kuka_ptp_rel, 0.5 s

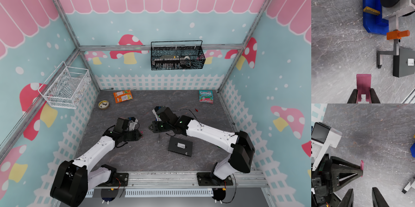R joints 53 92 74 -29 -7 40, 248 65 183, 30 63 -72, 37 -77 -52, 27. L joints -20 65 34 -24 28 -24, 237 140 92, 32 -60 -73, -19 -80 58, 15. Camera -125 46 876, 63 -1 -78, -1 -100 0

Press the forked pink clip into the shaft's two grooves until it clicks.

R: GRIP(26.4)
L: PTP_REL {A1 -0.54, A2 -0.86, A3 -0.77, A4 3.80, A5 2.73, A6 7.13}
L: GRIP(0.0)
